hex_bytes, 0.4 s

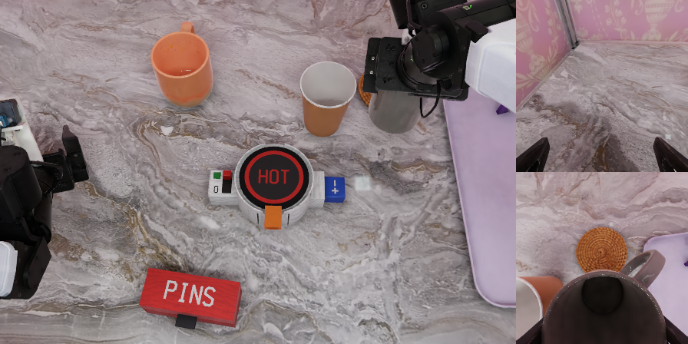R 194 587 438, 9 88 47, 99 -3 -14, 82. L -342 643 375, -28 35 89, 96 10 26, 94. Camera 723, -2 89 45, 100 2 0

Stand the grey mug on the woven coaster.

9C57F9973800800800919800800800800800800000
